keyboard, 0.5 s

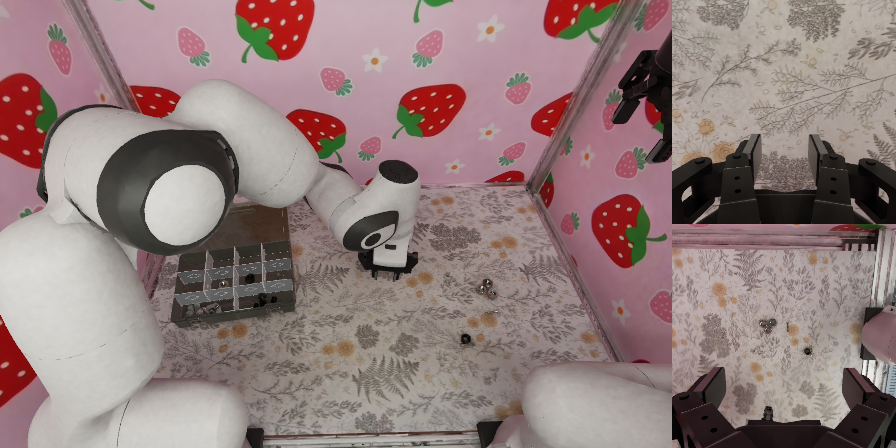R 429 347 445, 0 100 0, 3 0 -100, 85. L 99 765 483, 1 100 0, -99 1 13, 36. Camera 866, -2 77 64, 100 2 0

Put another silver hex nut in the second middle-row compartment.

L> d133 f1 w14 e5
